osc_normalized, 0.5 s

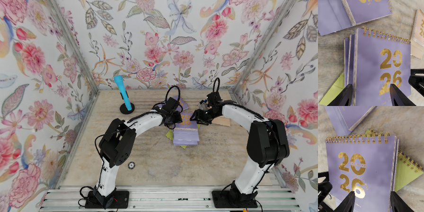R 398 -166 93, 21 49 -85, -5 -86 -51, 52. L 399 -52 97, 38 -46 -81, 3 -86 50, 54. Camera -61 60 798, 64 0 -77, 0 -100 0

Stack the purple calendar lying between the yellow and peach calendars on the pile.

[-0.028, 0.010, -0.103, 0.016, 0.022, 0.025, -0.11, -0.022, -0.012, -0.145, -0.004, 0.011, 0.013, -0.16]
